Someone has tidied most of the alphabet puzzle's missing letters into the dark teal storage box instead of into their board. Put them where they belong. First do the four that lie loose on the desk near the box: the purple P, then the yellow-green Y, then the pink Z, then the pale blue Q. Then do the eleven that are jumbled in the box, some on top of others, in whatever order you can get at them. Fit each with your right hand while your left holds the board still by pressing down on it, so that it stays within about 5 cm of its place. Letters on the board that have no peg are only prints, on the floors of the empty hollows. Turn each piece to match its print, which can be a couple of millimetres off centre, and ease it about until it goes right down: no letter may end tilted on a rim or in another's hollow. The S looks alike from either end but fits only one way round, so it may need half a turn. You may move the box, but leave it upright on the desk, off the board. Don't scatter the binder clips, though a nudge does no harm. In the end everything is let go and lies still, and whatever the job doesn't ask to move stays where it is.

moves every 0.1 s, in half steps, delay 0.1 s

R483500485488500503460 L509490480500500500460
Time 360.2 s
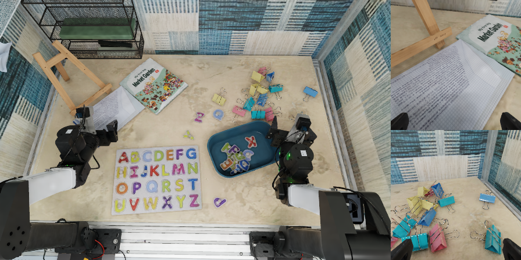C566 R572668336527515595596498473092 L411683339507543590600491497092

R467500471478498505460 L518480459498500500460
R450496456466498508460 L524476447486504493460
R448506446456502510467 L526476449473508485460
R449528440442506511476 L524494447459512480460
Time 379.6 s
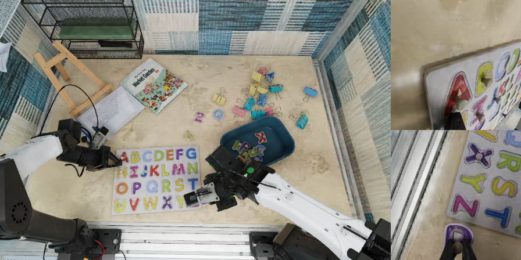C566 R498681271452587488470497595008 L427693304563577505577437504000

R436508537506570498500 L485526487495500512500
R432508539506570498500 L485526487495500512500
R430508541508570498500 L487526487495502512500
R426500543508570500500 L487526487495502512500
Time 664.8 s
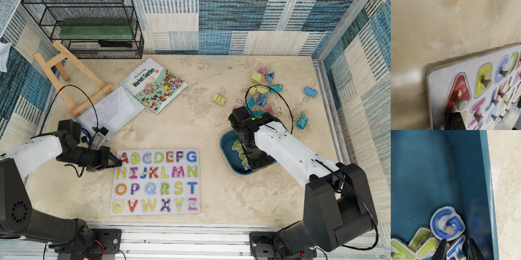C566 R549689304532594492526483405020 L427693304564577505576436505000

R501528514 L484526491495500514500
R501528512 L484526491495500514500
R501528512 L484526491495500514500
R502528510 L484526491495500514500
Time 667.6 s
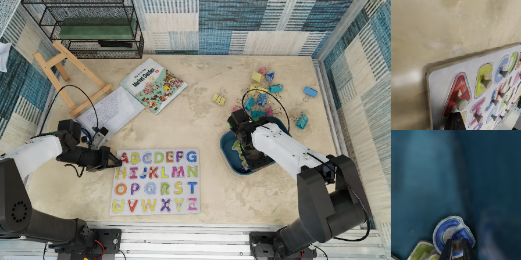C566 R549695305533594493527483405009 L427693304564577505576436505000

R492424500 L484526491495500514500
R488404501 L484526491495500514500
R490394492 L484526491495500514500
R495420486 L484526491495500514500
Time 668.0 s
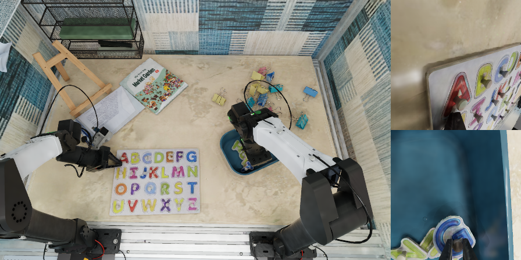C566 R548686308533594493527484405009 L427693304564577505576436505000

R499450480 L484526491495500514500
R501476478 L484526491495500514500
R499482484 L484526491495500514500
R498484490 L484526491495500514500
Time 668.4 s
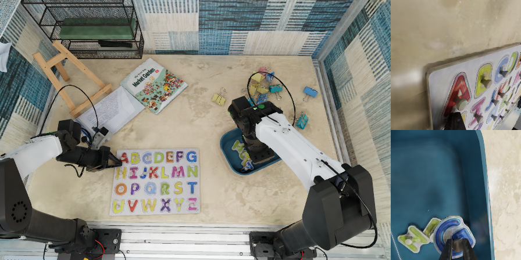C566 R548680307534594492527482405009 L427693304564577505576436505000

R496484494 L484526491495500514500
R496488498 L482526491495500514500
R496492500 L482526491495500514500
R498498502 L484526491495500514500
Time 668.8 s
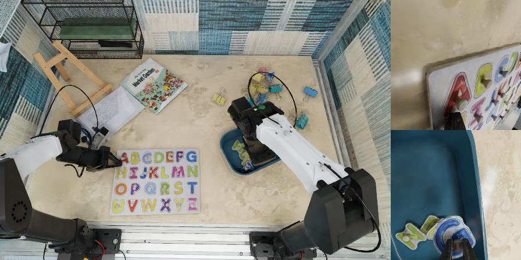C566 R548678306534594492526482405009 L427693304564577505576436505000

L484526491495500514500
L484526491495500514500
L484526491495500514500
L484526491495500514500
L484526491495500514500
L484526491495500514500
L484526491495500514500
L484526491495500514500
L484526491495500514500
R490478502500492500500 L484526491495500514500
R482456503500482500500 L484526491495500514500
R458446502502472500500 L484526491495500514500
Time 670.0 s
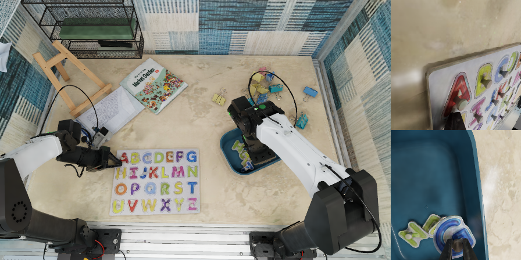C566 R547676307533594494527484405009 L427693304564577505576436505000

R442450495500466500500 L484526491495500514500
R442460491498466498500 L484526491495500514500
R438474493498468496500 L484526491495500514500
R434488495498468494500 L484526491495500514500
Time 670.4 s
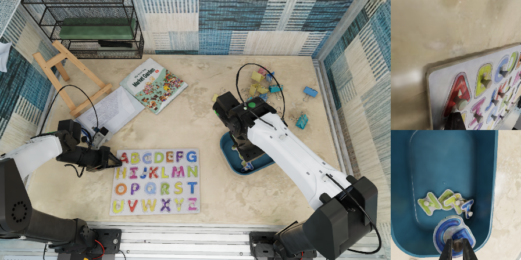C566 R536668308530595503543490410009 L427693304564577505576436505000

R432500497496468492500 L484526491495500514500
R430510501496468490500 L484526491495500514500
R428512505496466490500 L484526491495500514500
R430512507498468490500 L484526491495500514500
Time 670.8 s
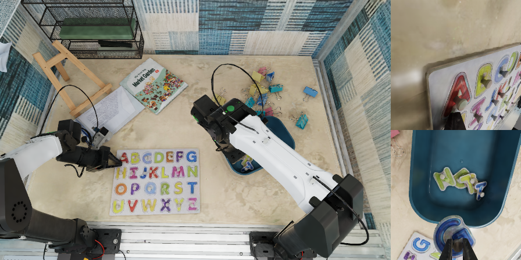C566 R522665308528596509557491418009 L427693304564577505576436505000

R428514507498466490500 L484526491495500514500
R428518507498466490500 L484526491495500514500
R430520507498466490500 L484526491495500514500
R430530507497466488500 L484526491495500514500
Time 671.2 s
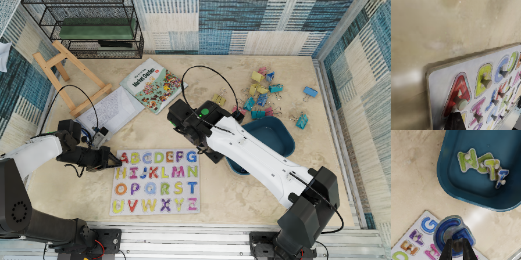C566 R509665309526595515570492429009 L427693304564577505576436505000

R430542509497464488500 L484526491495500514500
R434548509497466486500 L484526491495500514500
R442566511495464486500 L484526491495500514500
R449576514495464486500 L484526491495500514500
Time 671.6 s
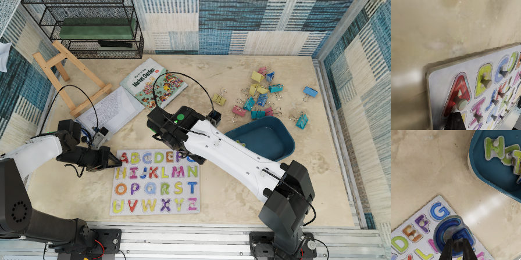C566 R497669309526595517581489442009 L427693304564577505576436505000

R459578514495466486500 L484526491495500514500
R471578513498470490500 L484526491495500514500
R481570513500476492500 L484526491495500514500
R490564510500480492500 L484526491495500514500
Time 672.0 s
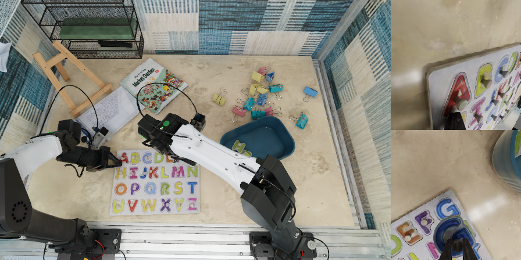C566 R491679310527595518588484455009 L427693304564577505576436505000

R494562508500484492500 L484526491495500514500
R496562506500486492500 L484526491495500514500
R498558504500488492500 L484526491495500514500
R498552504500488492500 L484526491495500514500
